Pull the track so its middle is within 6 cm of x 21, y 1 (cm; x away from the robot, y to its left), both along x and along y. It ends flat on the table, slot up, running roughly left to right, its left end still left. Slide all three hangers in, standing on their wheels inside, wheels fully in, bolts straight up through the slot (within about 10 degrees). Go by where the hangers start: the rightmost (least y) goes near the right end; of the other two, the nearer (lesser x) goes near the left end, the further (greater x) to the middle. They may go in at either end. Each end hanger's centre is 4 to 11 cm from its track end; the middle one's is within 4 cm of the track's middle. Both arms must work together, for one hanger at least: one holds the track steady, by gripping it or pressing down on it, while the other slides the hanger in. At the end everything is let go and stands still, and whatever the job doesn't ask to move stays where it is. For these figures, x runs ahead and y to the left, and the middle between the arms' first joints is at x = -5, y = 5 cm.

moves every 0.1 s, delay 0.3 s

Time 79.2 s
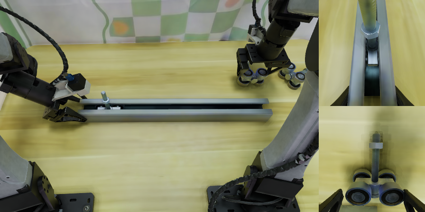C557 R574624368501600510600498508087 L453634332571571502502500400055

R501508496485503498500
R501503498489503498500
R501501501491502498500
R501502502492502498500
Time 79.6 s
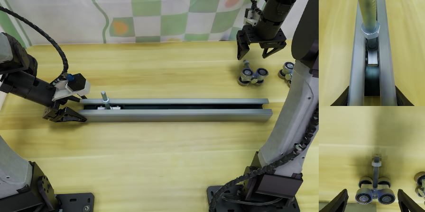C557 R573623374501600501600499509075 L453634332571571502502500400055

R502504502491502498500
R501505500492502498500
R502506498493502498500
R502505495494502498500
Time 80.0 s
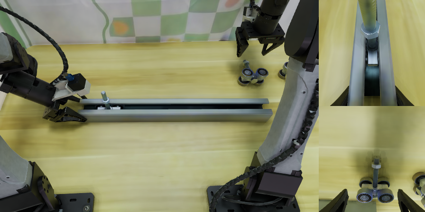C557 R573622377502600497600499509075 L453634332571571502502500400055

R502505496495502499500
R502505497496502499500
R502505498496502499500
R502506498496502499500
